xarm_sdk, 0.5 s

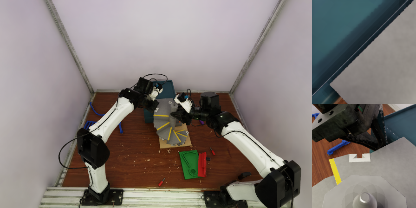R 337 -51 285, 41 80 -43, 89 -46 0, 34. L 419 56 234, 47 -38 -79, -63 -77 -1, 0. Camera -110 35 874, 64 1 -77, 2 -100 0
right.set_servo_cartesian([336.8, -51.1, 285.1, 179.7, -64.7, 63.1])
right.set_gripper_position(294)
left.set_servo_cartesian([418.9, 56.2, 233.8, -179.6, -37.4, -39.5])
left.set_gripper_position(0)

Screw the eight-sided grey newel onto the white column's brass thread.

right.set_servo_cartesian([342.6, -56.4, 281.4, 181.0, -64.0, 41.2])
right.set_gripper_position(0)
